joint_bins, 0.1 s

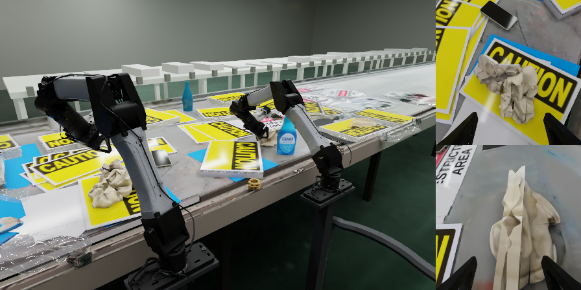R joints -4 142 118 -54 47 86, 505 -472 56, 9 -74 -67, -99 3 -16, 80. L joints 17 115 111 -76 37 84, 426 335 198, 30 -53 -79, -92 -37 -10, 79. Camera -490 542 534, 75 -56 -36, -60 -80 0

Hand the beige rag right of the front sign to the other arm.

127 129 126 132 128 127 215 128 128 129 127 128 128 216
